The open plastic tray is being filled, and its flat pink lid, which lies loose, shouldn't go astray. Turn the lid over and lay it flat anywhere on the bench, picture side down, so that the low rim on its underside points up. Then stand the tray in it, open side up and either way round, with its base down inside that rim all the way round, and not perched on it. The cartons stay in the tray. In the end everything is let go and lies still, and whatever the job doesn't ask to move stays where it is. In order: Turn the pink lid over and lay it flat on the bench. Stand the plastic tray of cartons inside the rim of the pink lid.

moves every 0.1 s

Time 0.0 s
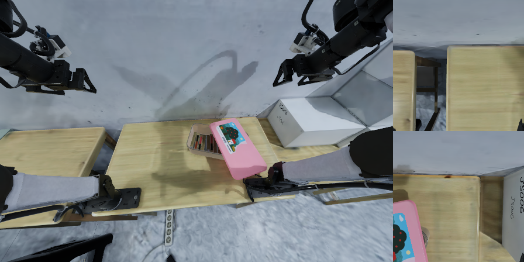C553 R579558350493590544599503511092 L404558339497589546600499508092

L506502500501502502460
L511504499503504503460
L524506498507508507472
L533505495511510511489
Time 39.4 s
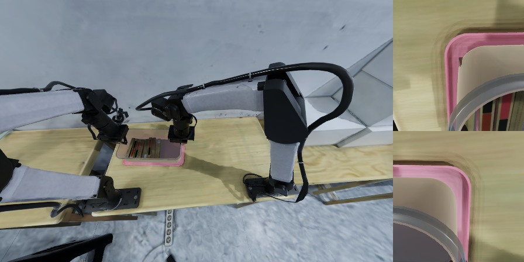C553 R483617324492600503600508499003 L417618326507600502600493497002

R501500498 L501500498501499499499
R502500498 L501500498
R502499500
R502499500 L502499501
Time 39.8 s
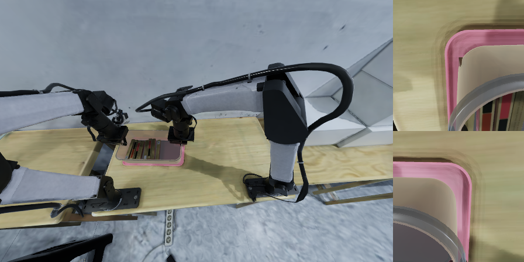C553 R482618323492600503600508499003 L417619324507600502600493498002

R502499500 L502500501
R503500499 L502501500
R503500499 L502501499
R503501499 L503501499
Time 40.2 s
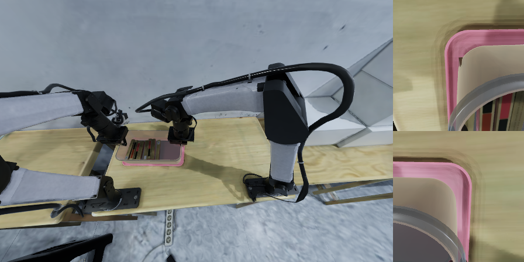C553 R482618323492600503600508500003 L417619324507600502600493498002

R503501499 L503501499
R503501499 L502501500
R503501499 L502501500
R503501499 L503501500
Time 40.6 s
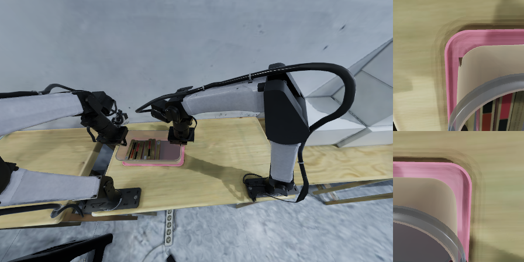C553 R482618323492600504600508500003 L417619324507600502600493498002

R503501499500500499518 L502501500500500499519
R503501500500500499518 L502501500500500499519
R502500499499500499512 L501499502500500500512
R500498499 L500499503
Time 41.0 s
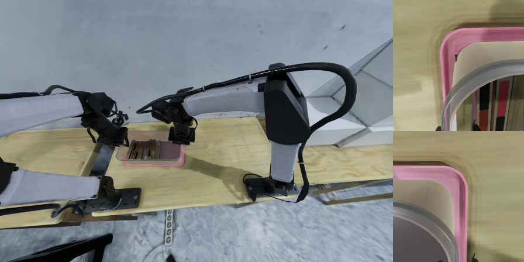C553 R483618323493600505600507499019 L418619323509600502600491498020

R500498499 L499499503
R499498499 L498499503
R498498499 L498499503
R498498499 L499499503
R498498499 L499499503
R497498500 L499499503
R497498500 L499498503
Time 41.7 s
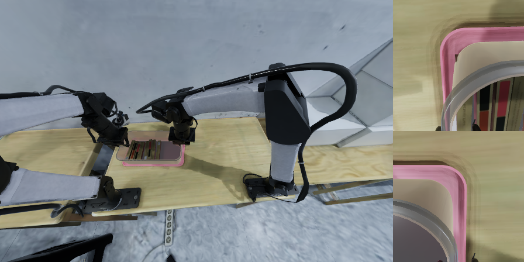C553 R483618323493600505600507499019 L418620323509600501600491498020

R498499500 L499498503
L499498503
L500499502
hold
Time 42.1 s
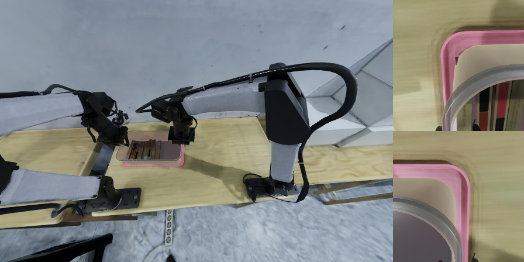C553 R483618323492600504600508499019 L418619324508600502600492499020

hold
hold
hold
R500495501500500500515 L499494500501500500515
R500489501500500500515 L500488501501500500515
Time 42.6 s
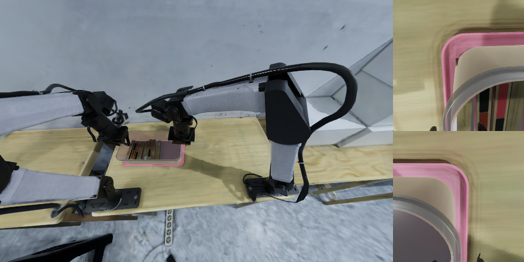C553 R483617323493600504600507499030 L418618324508600502600492499032

R500474503500500500507 L499473502501500500507
R501461504 L497461503
R502454504 L493454504
R505451503502500503500 L490452503503500500500
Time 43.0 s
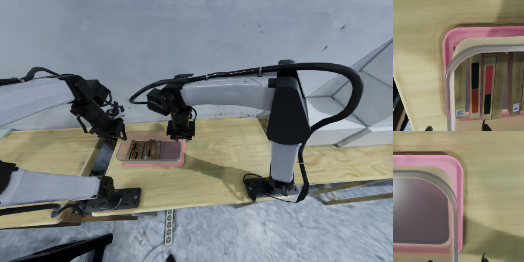C553 R484607322496600502600504500034 L417606325508600500600492499035

R506459502502500504500 L489463500503501500500
R505466502503501505500 L489474499503501500500
R504478502502501504500 L492487496
R503487502501501503500 L495493497
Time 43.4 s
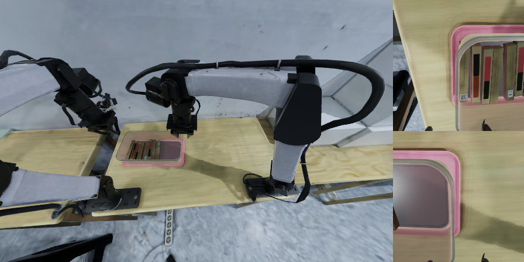C553 R485599322494600503600506500034 L415599325508600501600492500035

R502491503 L496496497
R502491502 L497496497
R502491502 L497496497
R502491502 L497496497
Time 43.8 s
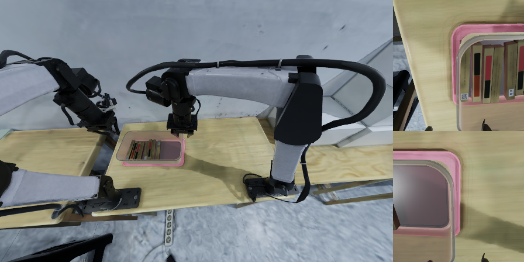C553 R486599322494600503600506500034 L415599325508600501600492499035

R502492502 L498496498
R501495501 L499498498
hold
hold
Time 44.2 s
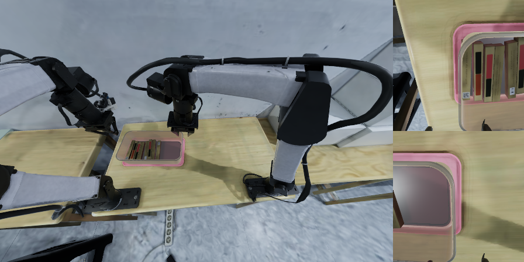C553 R486597323492600504600508500034 L414598325508600503600492498035

hold
hold
hold
hold
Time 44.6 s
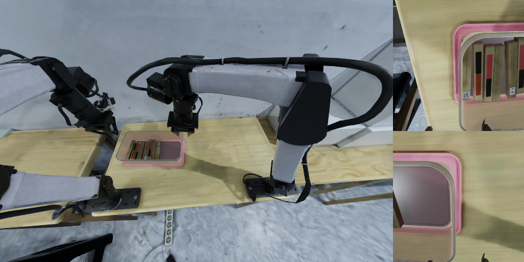C553 R486597323492600504600508500034 L414598325508600503600492498035

hold
hold
hold
hold
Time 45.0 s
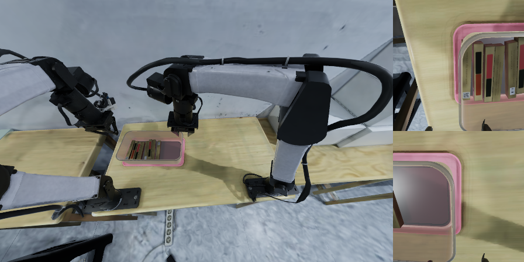C553 R486597323492600504600508500034 L414598325508600503600492498035

hold
hold
hold
hold
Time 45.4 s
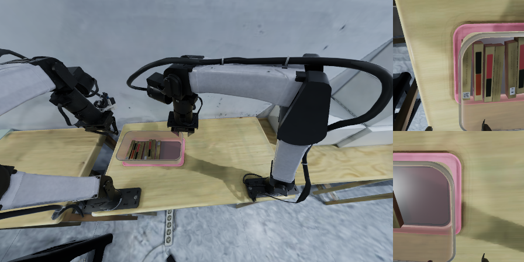C553 R486597323492600504600508500034 L414598325508600503600492498035

done
